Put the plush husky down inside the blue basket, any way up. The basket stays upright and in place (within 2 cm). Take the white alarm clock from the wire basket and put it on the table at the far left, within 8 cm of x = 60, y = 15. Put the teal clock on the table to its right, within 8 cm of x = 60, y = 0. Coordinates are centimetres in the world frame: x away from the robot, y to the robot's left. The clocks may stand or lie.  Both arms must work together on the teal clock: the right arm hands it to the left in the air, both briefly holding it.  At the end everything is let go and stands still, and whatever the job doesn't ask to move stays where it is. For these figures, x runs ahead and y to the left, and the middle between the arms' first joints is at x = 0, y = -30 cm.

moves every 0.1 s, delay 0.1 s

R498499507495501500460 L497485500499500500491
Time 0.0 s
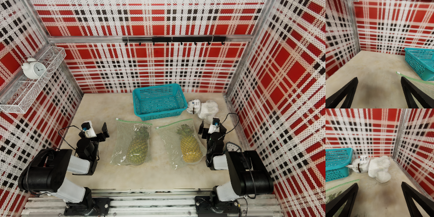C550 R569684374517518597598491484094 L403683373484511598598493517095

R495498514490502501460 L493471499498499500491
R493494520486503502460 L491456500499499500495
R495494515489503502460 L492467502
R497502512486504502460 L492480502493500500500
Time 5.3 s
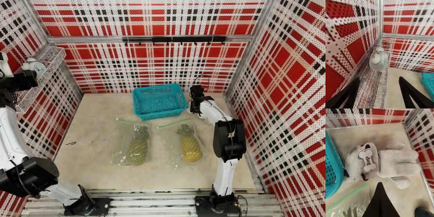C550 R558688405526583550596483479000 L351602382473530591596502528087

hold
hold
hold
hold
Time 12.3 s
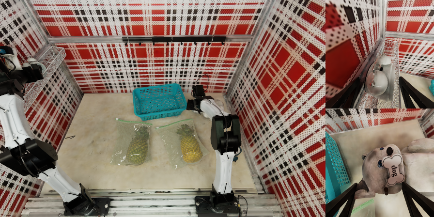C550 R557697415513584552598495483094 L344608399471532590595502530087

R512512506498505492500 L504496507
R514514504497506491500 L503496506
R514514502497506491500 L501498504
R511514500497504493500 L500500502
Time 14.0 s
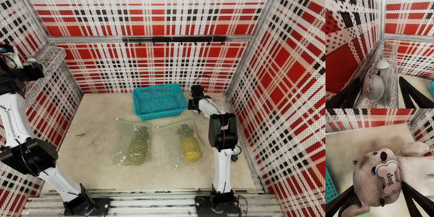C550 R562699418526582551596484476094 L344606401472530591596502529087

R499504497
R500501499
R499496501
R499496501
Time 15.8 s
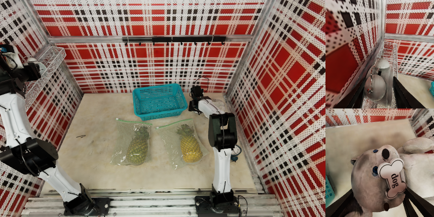C550 R562702417526583549596483477082 L344606401471531591595502530059

R497430495 L500449488510500505490
R498411498504501500490 L502435484516500509490
R500427500505501499490 L503444485515500508490
R501431496503502499490 L502439483518500510490
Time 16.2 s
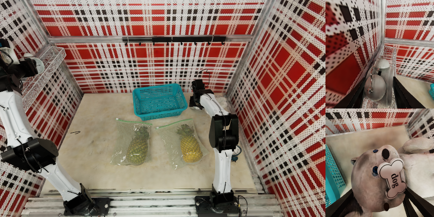C550 R561690416524585547596484478082 L344600401471528591595503530059

R500438491 L501428480523501512490
R500455493 L502430480522501512490
R500478496 L505437481519501511490
R501509494494501497490 L509446481515501509490
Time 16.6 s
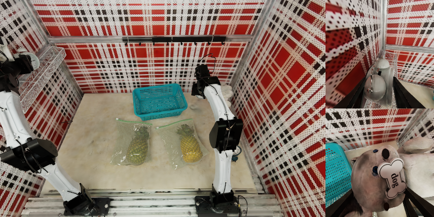C550 R561665417523581554596488477082 L343594400469520593595503531059

R501518494493501497490 L510451481513501508490
R500513499496501498490 L511453481513501508490
R500510502498501498490 L511453481513501508490
R500507503 L509457483511501508490
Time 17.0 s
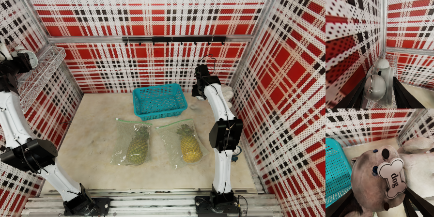C550 R561665414524583550596486477082 L342592400469516594595504531059

R501503503 L506468487509501506490
R502499503 L501485495504500503490
R503496502 L497501502
R502495502 L496510505
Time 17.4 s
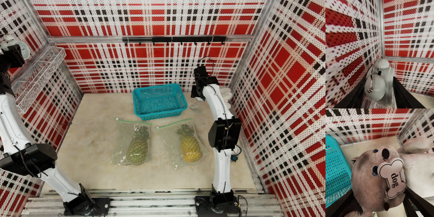C550 R560668415524584548596485478082 L346578394469502595595508531059

R501496502 L496510506497500498490
R501496502 L496510506497500498490
R500496502 L496510505497500498490
R500496502 L496512505497500498490
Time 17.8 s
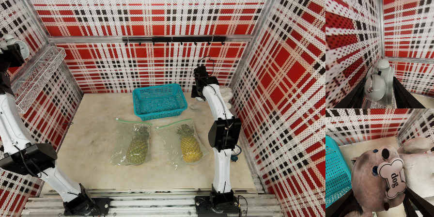C550 R561668415526584548596484477082 L346577394469501595595508531059

R500497502 L497512505497500498490
R500497502 L497509504
R500497502 L498507503
R500497501 L498505502
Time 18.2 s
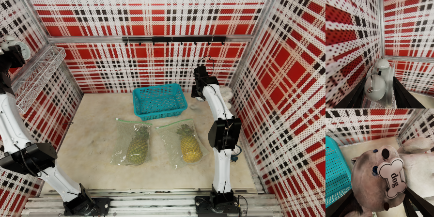C550 R561668415526584549596484477082 L345579395469504595595507531059

R500498501 L499502501
hold
hold
hold
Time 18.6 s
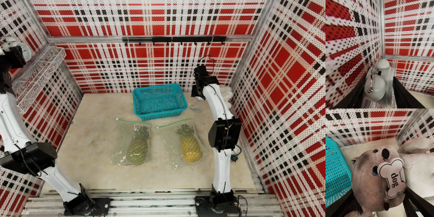C550 R561667415526583549596484477082 L345580396469505595595507531059

R488499500501498500490 L515500497499501499490
R476497501503496501490 L530501495497501498490
R465496502504494501490 L544500492496502497490
R470497501503495501490 L543489488
R471496500503495501490 L546479480501501500490
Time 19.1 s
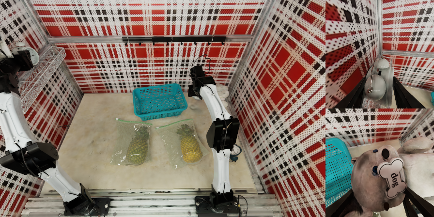C550 R556666416524582552597485479082 L348586398470512595596505529059

R473495500504496501490 L544478477501499500490
R469494500505496502490 L546484478498498498490
R475495499504496501490 L537489483
R472494499504496501490 L537495484497499498490
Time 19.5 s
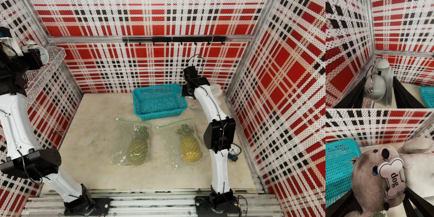C550 R545665417519580557598487485082 L364583396475515596597504525059

R472493500505496501490 L536497482497498498490
R468491501506495502490 L541497480497498497490
R474492500505496501490 L534493481
R473494500504496502490 L524504484499498499490
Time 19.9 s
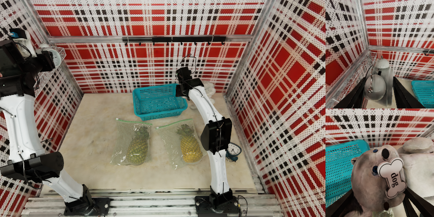C550 R536665417516578560599489489082 L374586395476521595597503523059

R472494501505496501490 L515519488499496499490
R467494502505495502490 L512531491498496499490
R474495503505496501490 L511514494502497500490
R472497504505496502490 L509505496506498501490
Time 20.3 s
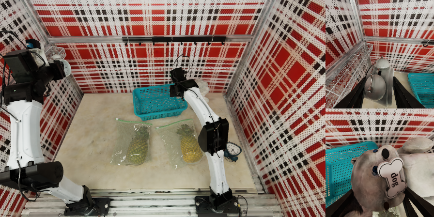C550 R526663417510576565599490495082 L382599393478532592597502523059

R471499506505496501490 L505502495508497502490
R466500506505495501490 L505511494507498502490
R471501505504496501490 L506502495508498502490
R470500504505495502490 L506503498508499501490
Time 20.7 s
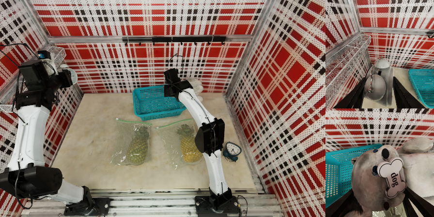C550 R517662418506573568600492500082 L383611394478535591597502523059

R470499505506496502490 L506505499508499501490
R466499507507495502490 L507512498507499501490
R472501506505496501490 L506503497507499502490
R469502506505495501490 L504503502508499502490
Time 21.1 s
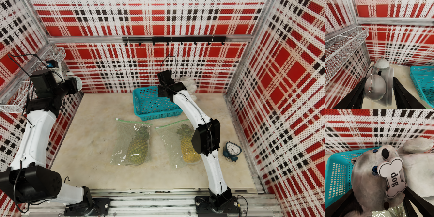C550 R507662418502570571600493504082 L384623395478537590597502523058

R469500506505495502490 L501503506509498502490
R465498507506495502490 L499512509508498502490
R471498505505495502490 L500505506507498502490
R469499504505495501490 L497505512508499502490
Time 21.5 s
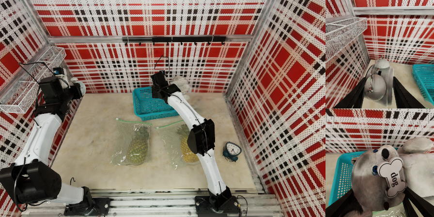C550 R498663419497567574599494509082 L384632397478538590597502523058

R469500504505495501490 L493507519508499502490
R464500506507494501490 L490518525507499501490
R471501504505495501490 L493517520504499501490
R482501503503496500490 L490518519504499501490
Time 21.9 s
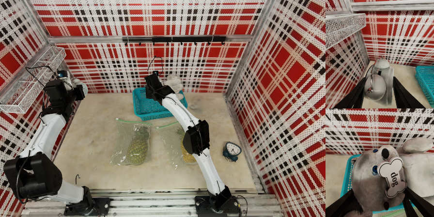C550 R490663420493564576599496513082 L383637401477535591597502523058

R492498503503498500490 L489514520506499501490
R498496504 L487516524507500502490
R499497503 L490513519506500502490
R500498503 L491516519505500501490
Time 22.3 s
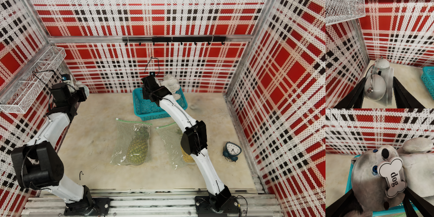C550 R485664420491563577599496515082 L379647407476535590597502525058

R500498503 L491515520506500502490
R501499502 L489518525506501502490
L491514519505501502490
L491516518504501502490
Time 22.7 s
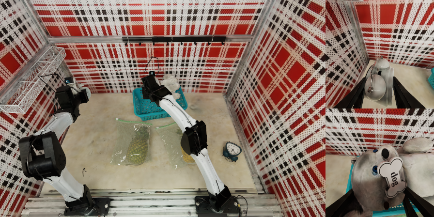C550 R485664420490562578599496516082 L376657414476535590597502525058

L492514518506501502490
L490518521507501503490
R500497499 L492513517506500502490
R500497499 L492516514505500502490
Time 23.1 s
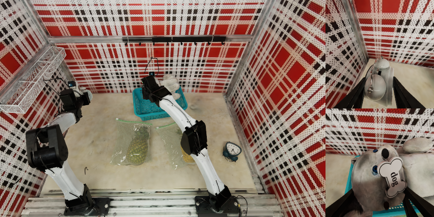C550 R485665421490562578599495516082 L373669419476536590597501525058

R500497499 L493515512506501503490
R501497499 L492518513507501503490
R501497499 L493518510505501503490
R500497499 L494519507504500502490
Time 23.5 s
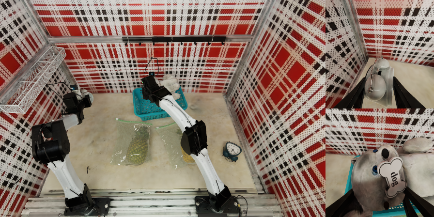C550 R485665421490562578599495516082 L371677423476535591597501525058

R500496499 L496513506504501502490
R500496499 L496509507505501503490
R501496500 L497508506505501502490
R501496500 L497506505504500502490
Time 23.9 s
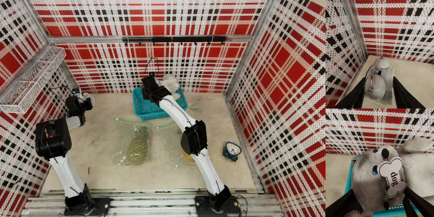C550 R485665421490562578599495516082 L369686425476535591597501525058

R501496500 L498504504504500502490
R500496499 L498502503503500502490
R500497499 L498502503503500502490
R500497499 L498503503503500502490
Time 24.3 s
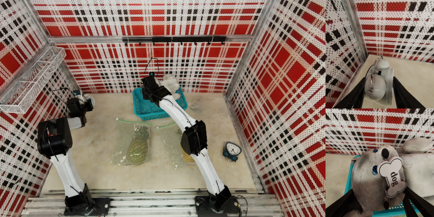C550 R485665421490562578599495516082 L368689425476534591597501525058

R500497500 L497504503503500502490
R500497500 L498502502503500502490
R501497500 L498499502503501502490
R500497499 L499495502503501502490
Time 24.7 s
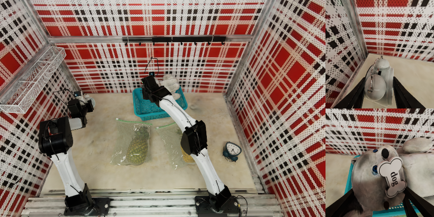C550 R485665421490562578599495516082 L368692426476534591597501525058

R500497499 L499495501503501502490
R500497499 L500496501
R501497500 L500496501
R501497500 L500497501
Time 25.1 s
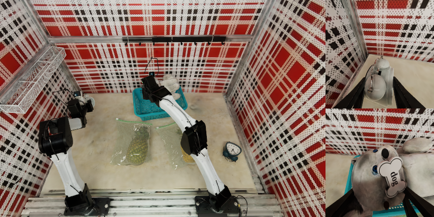C550 R485665421490562578599495516082 L367691426476533591597501525058

R500498500
R500498500
L500502499
L501502499
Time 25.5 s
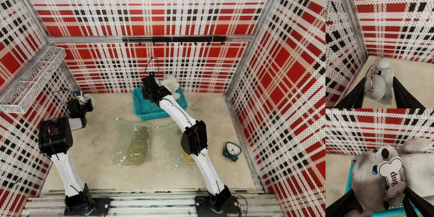C550 R485664420490562578599495516081 L367690426476531592597502524058

hold
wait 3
R500515502497500499490 L500505500
R500530504495499497490 L500509500
R499532504495499497490 L500509500
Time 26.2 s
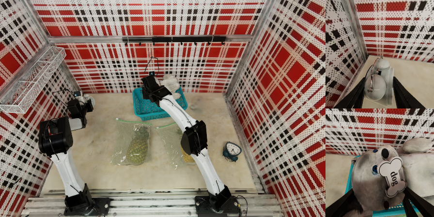C550 R485664420490562578599495516081 L367690426476531592597502524058

R498547505493499496490 L500511500
R498562507491499495490 L500510500
R498564507490499495490 L500506501
R498574507490499494490 L500506501
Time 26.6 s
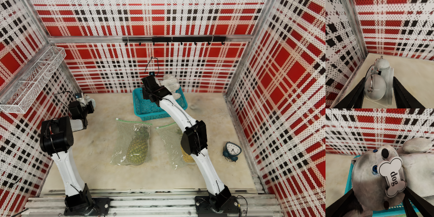C550 R485664420491562578599495516081 L367694426476532592597502524058

R497576505490498495490 L500505501
R497573504491498495490 L500504501
R496561504493498497490 L500504500
R496554505494498498490 L500504500
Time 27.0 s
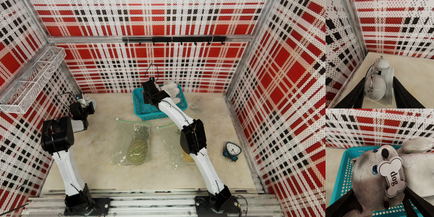C550 R486677421493567574598492516081 L367697426476532592597502524058

R496552505495498498490 L500504500
R496552504494498498490 L500504501
R497554503494498497490 L500503500
R497554502494498497490 L500503500
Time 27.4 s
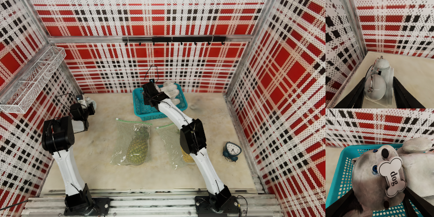C550 R485680422493567574598492516081 L367699426476532592597502524058

R498551501494498497490
R498550501493498497490 L500501501
R498548501494498497490 L500502501
R498548501494498497490 L500503500
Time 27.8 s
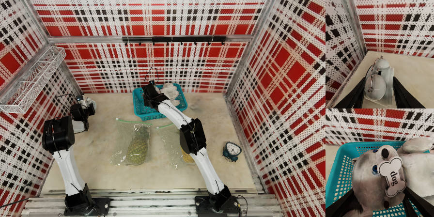C550 R485683422493567573598492516081 L367700426476531592597502524058

R498548501494498497490
R499547500494498497490
R498546500494498497490
R499545500493498497490
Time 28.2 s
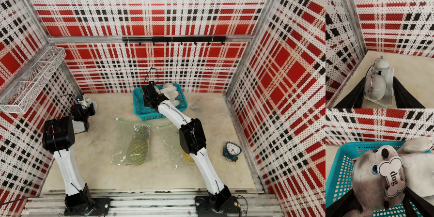C550 R485684422493567574598492516081 L367700426476531592597502524058

R499542500494498497490
R498542500494498497490
R499539499494499497490
R500528498495499497490
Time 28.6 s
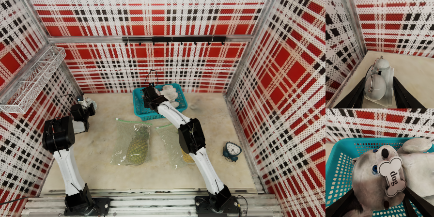C550 R485690422493569572598492517081 L367700426476531592597502524058

R500513499497499499490
hold
R501494500
R501493500
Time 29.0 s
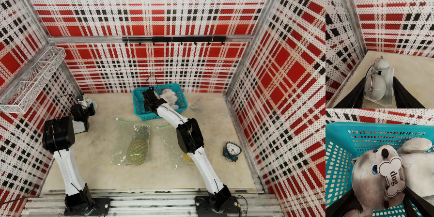C550 R484697422494572569598491519081 L367700426476531592597502524058

R500493500
R500494500
R500494500
R500494500
R500494500
R500493500
R500493500
R499493501
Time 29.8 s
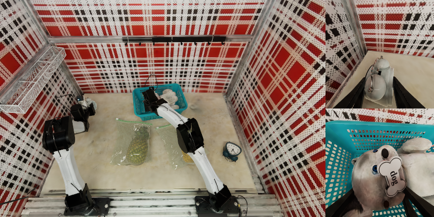C550 R485697422494573569598490519081 L367700426476531592597502524058

R499493501
R496493501502500500514 L500500500499500500529
R494495500501500500514 L500500500499500500529
R495497500501500500513 L500500500499500500525
